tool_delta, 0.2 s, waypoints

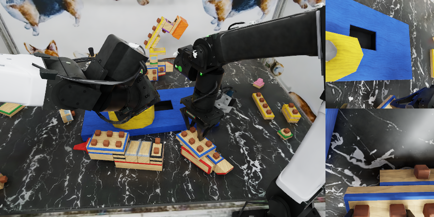R 94 435 389, -9 99 -6, 56 0 -83, 45. L -38 338 411, 37 61 70, 79 -60 10, 51. Camera 505, 0 67 74, 100 0 0

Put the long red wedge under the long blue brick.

R507499514501505500455 L536474496511499513501
